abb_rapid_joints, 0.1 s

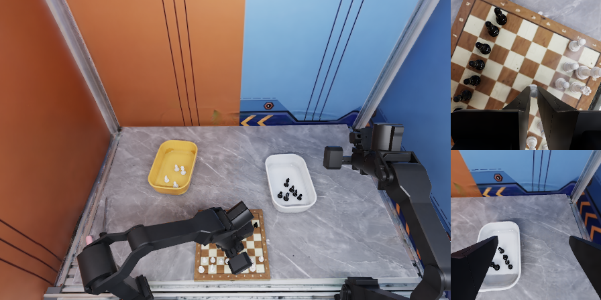R joints -1 69 74 -44 0 1, 352 -307 298, 78 0 -62, -1 -100 -1, 86. L joints -58 89 52 -34 3 7, 166 24 56, 13 -30 -94, -91 -41 0, 6. Camera -128 55 878, 65 0 -76, 0 -100 0
T_ROB_R: MoveAbsJ [-0.6,69.2,74.3,-43.8,-0.5,0.6], vmax, fine, tool0;
T_ROB_R: g_MoveTo 86.0;
T_ROB_L: MoveAbsJ [-58.3,89.4,52.2,-33.9,2.5,7.1], vmax, fine, tool0;
T_ROB_L: g_MoveTo 5.8;

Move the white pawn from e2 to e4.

T_ROB_L: MoveAbsJ [-55.8,91.1,54.7,-34.8,3.4,9.6], vmax, fine, tool0;
T_ROB_L: g_MoveTo 2.5;
